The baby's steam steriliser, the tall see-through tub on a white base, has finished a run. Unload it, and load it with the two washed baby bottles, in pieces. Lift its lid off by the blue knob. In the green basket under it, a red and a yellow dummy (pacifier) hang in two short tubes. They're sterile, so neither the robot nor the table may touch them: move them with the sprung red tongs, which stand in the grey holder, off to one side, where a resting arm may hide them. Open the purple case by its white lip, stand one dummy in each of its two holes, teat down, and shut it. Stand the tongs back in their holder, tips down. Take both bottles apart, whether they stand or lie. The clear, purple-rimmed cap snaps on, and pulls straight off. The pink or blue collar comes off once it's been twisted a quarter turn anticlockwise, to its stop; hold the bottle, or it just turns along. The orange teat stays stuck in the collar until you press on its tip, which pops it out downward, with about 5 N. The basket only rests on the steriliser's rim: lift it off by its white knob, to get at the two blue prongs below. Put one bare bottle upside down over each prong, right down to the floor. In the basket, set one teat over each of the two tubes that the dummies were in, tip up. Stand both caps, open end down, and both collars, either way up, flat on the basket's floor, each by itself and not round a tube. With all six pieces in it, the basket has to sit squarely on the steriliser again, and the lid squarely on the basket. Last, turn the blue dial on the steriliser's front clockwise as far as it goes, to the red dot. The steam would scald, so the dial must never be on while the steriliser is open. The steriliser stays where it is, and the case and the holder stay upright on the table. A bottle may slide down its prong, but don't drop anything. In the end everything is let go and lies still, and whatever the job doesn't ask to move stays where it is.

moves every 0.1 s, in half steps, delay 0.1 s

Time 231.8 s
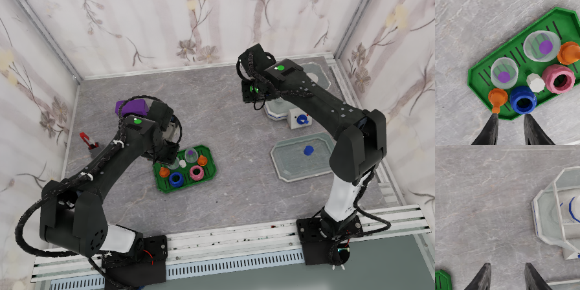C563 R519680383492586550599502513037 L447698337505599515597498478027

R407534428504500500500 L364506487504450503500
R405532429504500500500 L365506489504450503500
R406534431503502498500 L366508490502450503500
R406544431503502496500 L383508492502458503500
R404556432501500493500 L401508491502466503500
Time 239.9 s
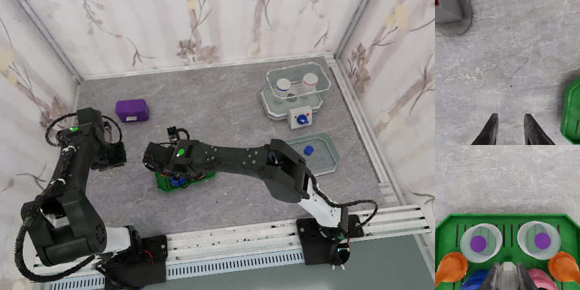C563 R463706339487587548595497531020 L411700335497599516597499525027

R491460508506502510490
R492464507505502509490
R496470505504500507490
R496478505505500504490
R500490504
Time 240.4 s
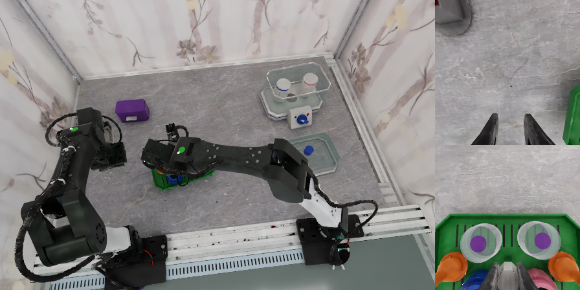C563 R462701339484586549595501531020 L411700335497599516597499525027

hold
R501504502
R501504502
R501504502
R499504503
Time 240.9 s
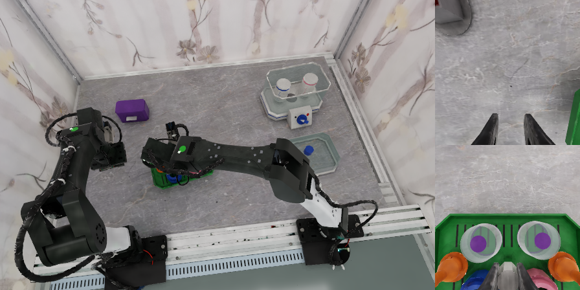C563 R462700340484585550595500531020 L411700335497599516597499525027

R500504500
R500504500
R500506500
R500506500
R502506499
R502506499
